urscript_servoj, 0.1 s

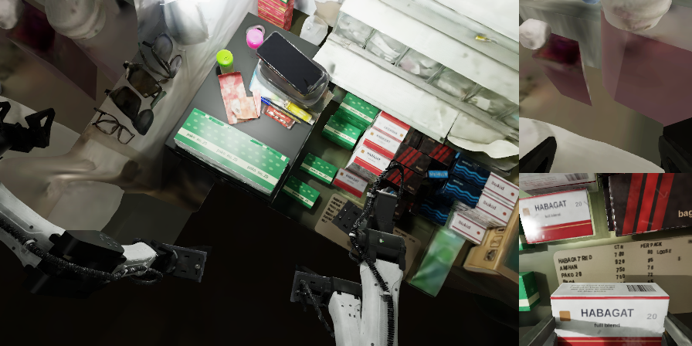R joints -2 59 39 -55 5 22, 195 -252 83, 25 -10 -96, -43 -90 -2, 83. L joints 65 92 95 -60 49 48, 268 513 298, 83 1 -55, 3 -100 2, 94. Camera 105 -11 951, 19 4 -98, 20 -98 0
servoj([-0.0424, 1.0270, 0.6764, -0.9598, 0.0829, 0.3916]) # right
rq_move(30) # right
servoj([1.1428, 1.6051, 1.6495, -1.0517, 0.8517, 0.8428]) # left
rq_move(0) # left

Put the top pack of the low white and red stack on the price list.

servoj([-0.0569, 1.0287, 0.5458, -0.8693, 0.1095, 0.4328]) # right
rq_move(34) # right
